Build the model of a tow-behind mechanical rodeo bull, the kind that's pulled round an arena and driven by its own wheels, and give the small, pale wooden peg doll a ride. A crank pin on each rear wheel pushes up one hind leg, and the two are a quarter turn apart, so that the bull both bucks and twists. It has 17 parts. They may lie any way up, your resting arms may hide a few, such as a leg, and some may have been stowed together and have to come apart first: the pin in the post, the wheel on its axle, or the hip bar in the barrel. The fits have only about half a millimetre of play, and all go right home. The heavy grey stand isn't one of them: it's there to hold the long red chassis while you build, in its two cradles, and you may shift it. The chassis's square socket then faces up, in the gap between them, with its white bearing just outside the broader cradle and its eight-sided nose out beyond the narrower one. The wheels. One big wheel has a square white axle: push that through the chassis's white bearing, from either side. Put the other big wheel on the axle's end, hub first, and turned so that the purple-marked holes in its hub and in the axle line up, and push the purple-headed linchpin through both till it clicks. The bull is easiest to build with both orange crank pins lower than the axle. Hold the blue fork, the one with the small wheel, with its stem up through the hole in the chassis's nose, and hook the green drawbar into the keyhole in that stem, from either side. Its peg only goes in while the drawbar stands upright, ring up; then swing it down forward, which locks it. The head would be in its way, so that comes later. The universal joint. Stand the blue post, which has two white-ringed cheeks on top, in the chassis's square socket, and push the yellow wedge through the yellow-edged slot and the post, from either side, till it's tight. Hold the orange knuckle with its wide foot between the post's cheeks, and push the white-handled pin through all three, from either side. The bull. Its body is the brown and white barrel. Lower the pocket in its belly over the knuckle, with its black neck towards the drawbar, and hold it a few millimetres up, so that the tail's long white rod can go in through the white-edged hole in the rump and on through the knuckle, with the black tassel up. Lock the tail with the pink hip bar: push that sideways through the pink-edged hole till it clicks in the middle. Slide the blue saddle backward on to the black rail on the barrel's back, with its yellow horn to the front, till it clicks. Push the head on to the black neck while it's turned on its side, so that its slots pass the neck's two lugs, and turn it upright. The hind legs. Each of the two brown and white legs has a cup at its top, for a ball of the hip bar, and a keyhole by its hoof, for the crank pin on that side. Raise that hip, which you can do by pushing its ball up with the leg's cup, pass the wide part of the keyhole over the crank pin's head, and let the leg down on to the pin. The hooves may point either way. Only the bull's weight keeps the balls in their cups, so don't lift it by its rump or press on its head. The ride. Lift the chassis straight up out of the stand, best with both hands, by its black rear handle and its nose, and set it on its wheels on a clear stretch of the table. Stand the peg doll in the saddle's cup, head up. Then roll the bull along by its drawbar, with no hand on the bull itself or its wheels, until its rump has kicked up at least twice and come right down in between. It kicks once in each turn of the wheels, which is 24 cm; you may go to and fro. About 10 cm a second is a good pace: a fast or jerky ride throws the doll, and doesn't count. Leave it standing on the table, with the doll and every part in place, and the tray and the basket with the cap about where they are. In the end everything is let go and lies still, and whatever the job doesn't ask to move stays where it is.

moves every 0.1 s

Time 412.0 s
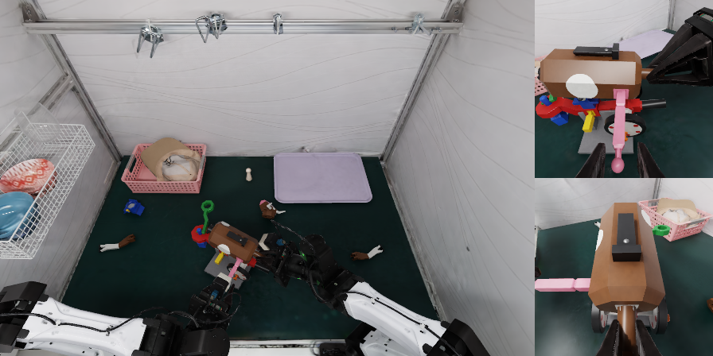C549 R495683337417537542544499590016 L476682318535531588589517459027

L493510497498502505500
L493510497498502505500
L493510498498502505500
L493510498498502505500
L493509497498502505500
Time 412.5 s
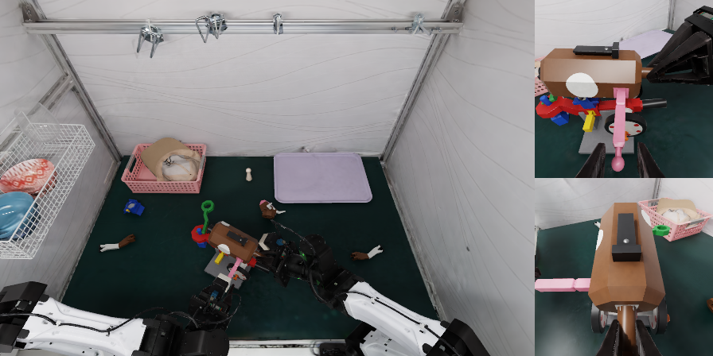C549 R495682337417537542544499590016 L476682318535530589589517458027

L494508497498502504500
L494508498498501504500
L496508498498501504500
L497506499498501503500
L499504499
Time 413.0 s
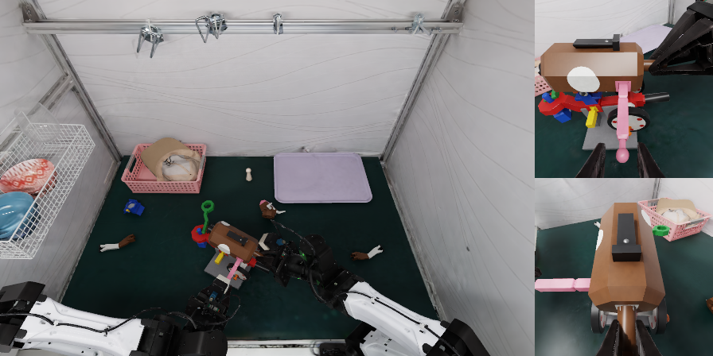C549 R495682337417537542545499590016 L474684318535533588588521457027

L500502499
hold
hold
hold
hold
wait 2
